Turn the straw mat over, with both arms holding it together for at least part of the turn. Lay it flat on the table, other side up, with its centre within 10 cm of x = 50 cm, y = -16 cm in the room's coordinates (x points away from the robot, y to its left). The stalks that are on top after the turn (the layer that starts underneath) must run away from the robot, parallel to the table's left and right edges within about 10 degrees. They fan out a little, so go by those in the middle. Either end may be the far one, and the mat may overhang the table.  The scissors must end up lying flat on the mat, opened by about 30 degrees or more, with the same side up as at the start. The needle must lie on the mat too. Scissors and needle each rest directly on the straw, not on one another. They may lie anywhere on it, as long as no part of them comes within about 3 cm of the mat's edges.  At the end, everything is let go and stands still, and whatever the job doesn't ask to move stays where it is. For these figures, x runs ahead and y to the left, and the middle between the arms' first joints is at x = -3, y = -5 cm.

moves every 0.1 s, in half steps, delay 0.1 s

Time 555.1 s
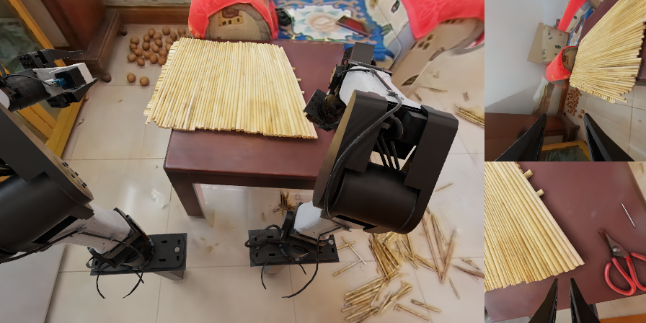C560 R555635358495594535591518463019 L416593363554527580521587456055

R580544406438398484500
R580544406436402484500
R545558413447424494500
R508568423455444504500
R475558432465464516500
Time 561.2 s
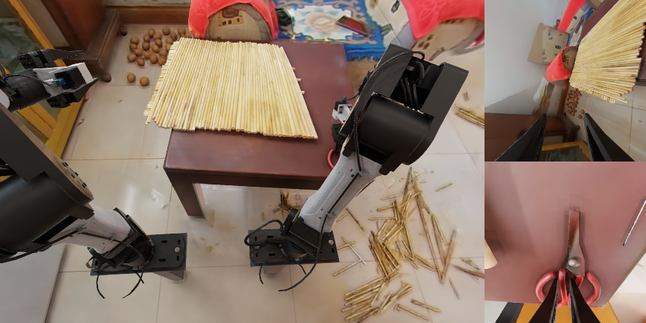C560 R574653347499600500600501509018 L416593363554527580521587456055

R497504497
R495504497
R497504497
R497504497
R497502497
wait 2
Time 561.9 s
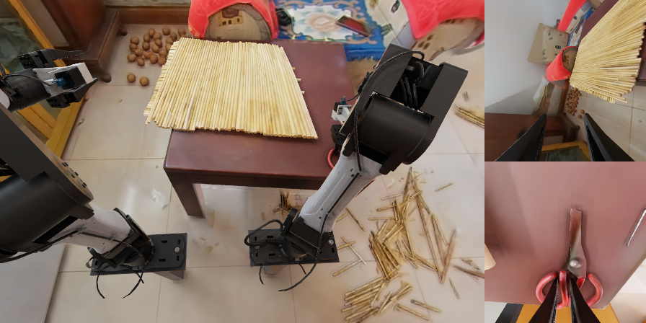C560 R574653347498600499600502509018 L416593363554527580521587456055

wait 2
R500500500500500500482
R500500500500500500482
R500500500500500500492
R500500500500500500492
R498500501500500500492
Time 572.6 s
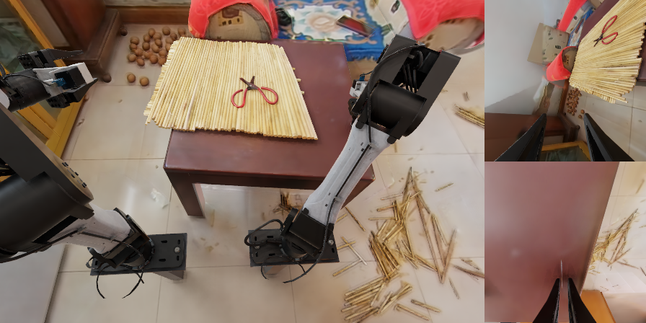C560 R590652369499600500600501501013 L416593363554527580521587456055

R493518498
R493518496
R492518494
R490518494
R493516496
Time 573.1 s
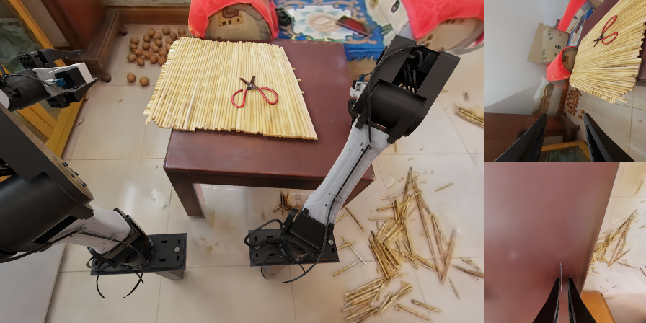C560 R589653368499600500600501501013 L416593363554527580521587456055

R495512497
R498508499
R498508499
R497508497
R497506497
R497506497
R497506497
R497506497499500502487
R497506497499500502487
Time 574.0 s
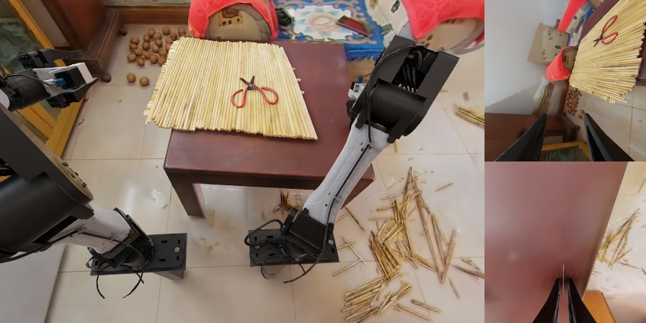C560 R588654368498600500600502501002 L416593363554527580521587456055

R501506496
R503506497
R503506497
R503506497
R503480497
R503452497
R478420504498504501500
R453388511502506499500
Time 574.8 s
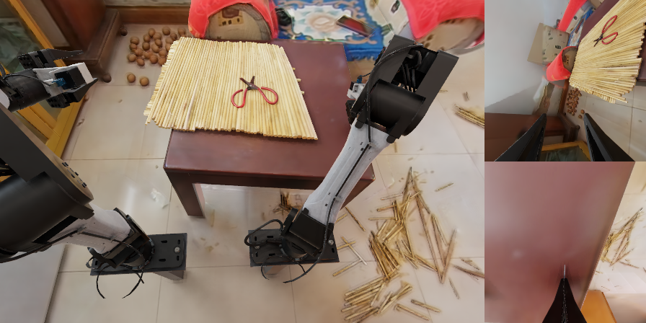C560 R588652368497600498600503500001 L416593363554527580521587456055

R398400521503512497500
R354414527505516497500
R328430530507522496500
R325446527508528498500
R333454527508534498500
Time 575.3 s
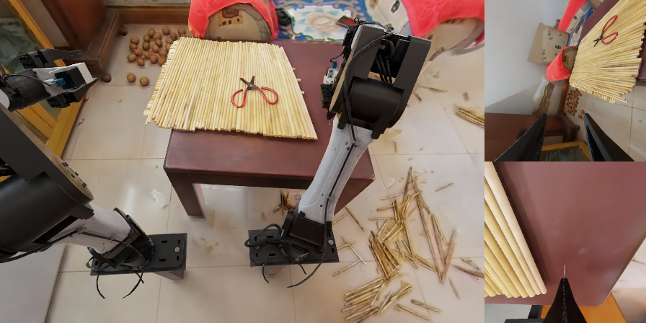C560 R559644374498600495600502498001 L416593363554527580521587456055

R338454527510538497500
R337450532512540497500
R335450534512540499500
R334448539512540499500
R335458543511540501500
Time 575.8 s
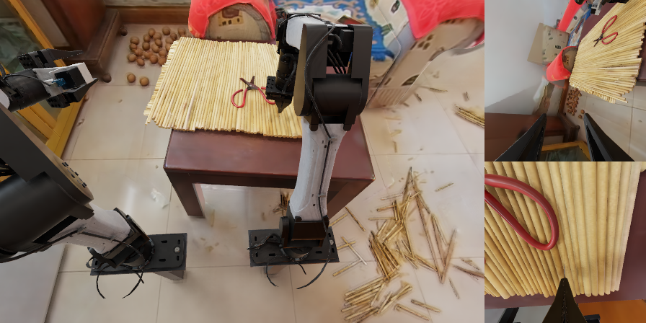C560 R523641379500600497599500483001 L416593363554527580521587456055

R336470536504538501500
R336476530502538501500
R339472527502538501500
R343468524502536501500
R384484515501532502500
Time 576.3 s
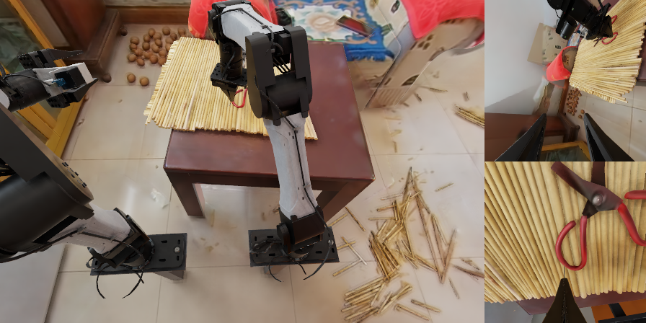C560 R483641388499600501595501467001 L416593363554527580521587456055

R424504504498526501500
R474520488494520500500
R499522496498516499500
R505512503502510501500
R503506510505506503500
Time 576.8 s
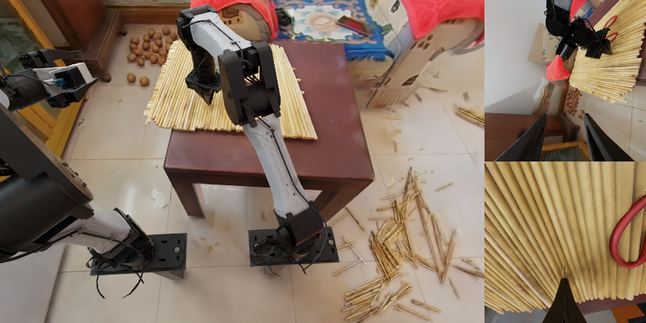C560 R476649385501600496591497460001 L416593363554527580521587456055

R500490515507504504500
R501490512505502505500
R501490512505502505514
R501490512505502505514
R499490513505502505511
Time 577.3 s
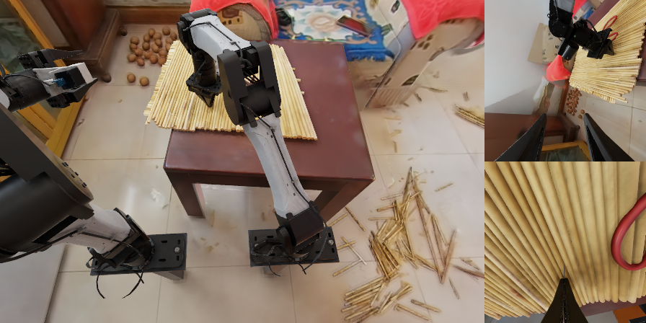C560 R477649385503600495591496459013 L416593363554527580521587456055

R494490516508502506500
R494490516508502506500
R495490518508502506500
R495468518508502506500
R496448516508502506500
R504410507514496505537
R514378492519488501537
R536352465530474496519
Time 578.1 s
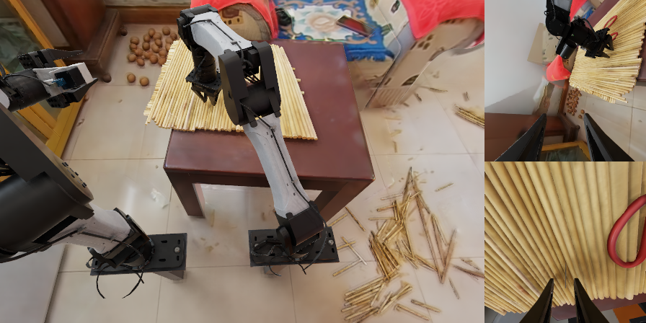C560 R477645385502600497592497460050 L416593363554527580521587456055

R548320450544462494500
R547312452553458496500
R536324474560456498500
R529368492551464499500
R524406498538472496500
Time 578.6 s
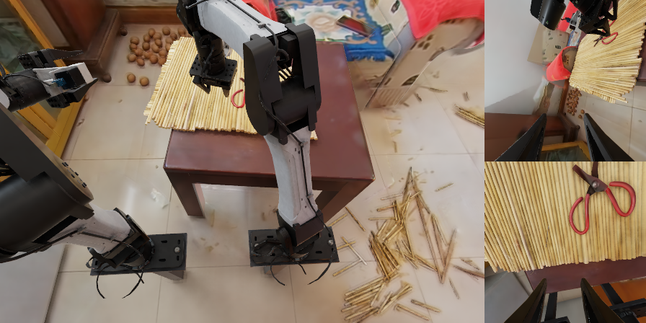C560 R486620373504598518598500481050 L416593363554527580521587456055

R514434507528482497500
R507448511522488498500
R503452510519492501500
R503450510518494504500
R503448510518496504500
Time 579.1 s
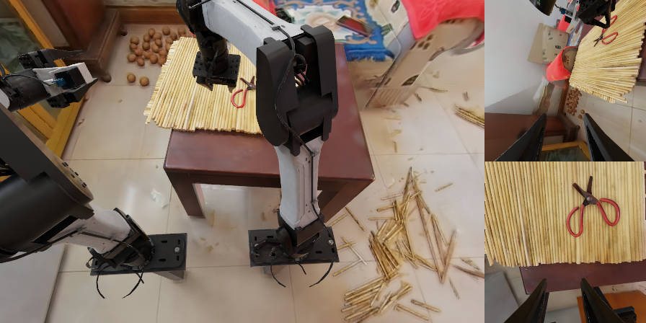C560 R487619373505597522599498487050 L416593363554527580521587456055

R504448507518496504500
R503454505516498504500
R502466506511498503500
R499486504
R497502503
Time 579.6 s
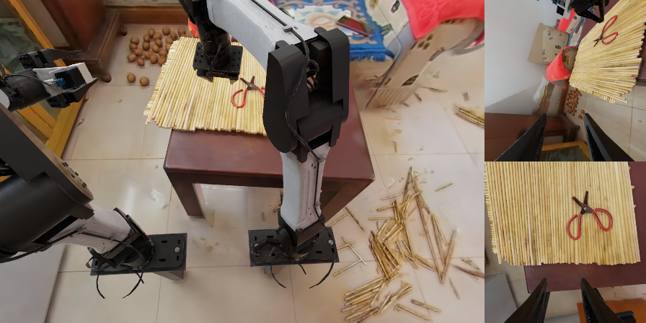C560 R488613374503595529599500488050 L416593363554527580521587456055

R497504503
R497504503
R497504503
R497504503
R497504503
R499504502
R499506502
R498506501
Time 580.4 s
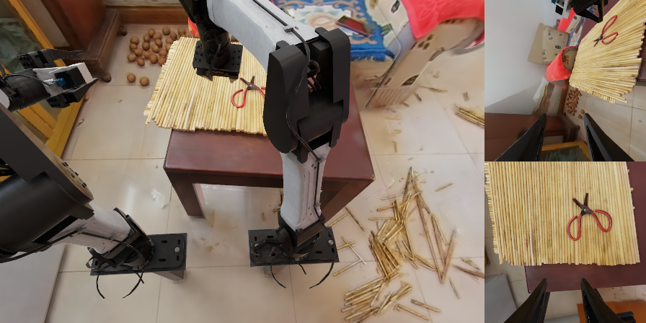C560 R488612374503595530599500488050 L416593363554527580521587456055

R498506501
hold
hold
hold
hold
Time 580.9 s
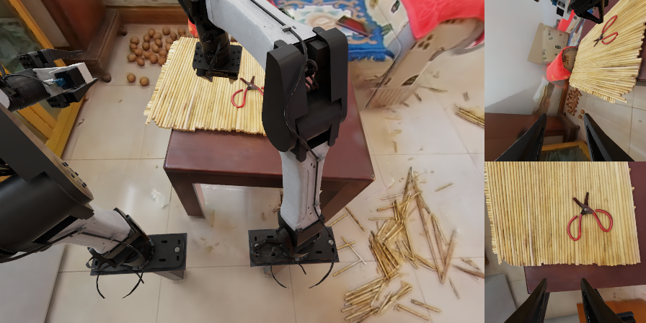C560 R488613374504596529599500488050 L416593363554527580521587456055

hold
hold
hold
hold
hold
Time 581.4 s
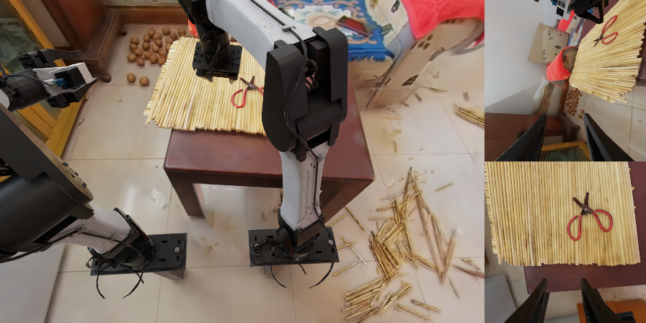C560 R488613374503596529599500488050 L416593363554527580521587456055

hold
hold
hold
hold
hold
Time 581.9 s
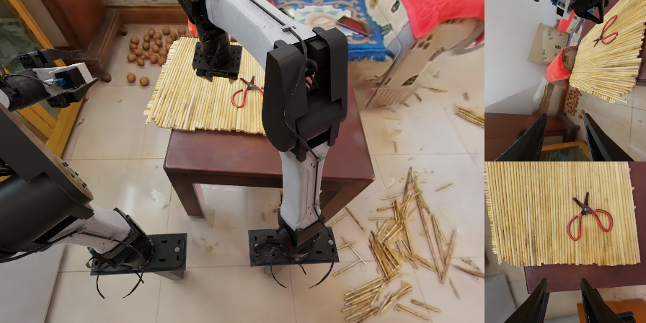C560 R488613374503596529599500488050 L416593363554527580521587456055

done
